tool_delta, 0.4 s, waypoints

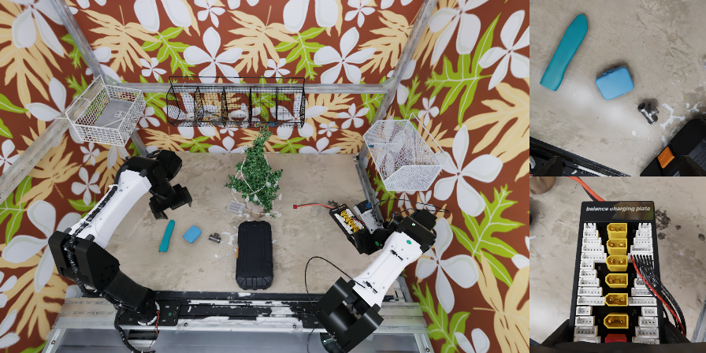R 300 693 340, -27 78 56, 91 1 42, 67. L -307 695 429, 3 100 9, 85 -7 53, 78. Camera 890, 0 77 64, 100 0 0

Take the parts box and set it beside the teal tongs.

R537391501527506466459 L424530493505473446513
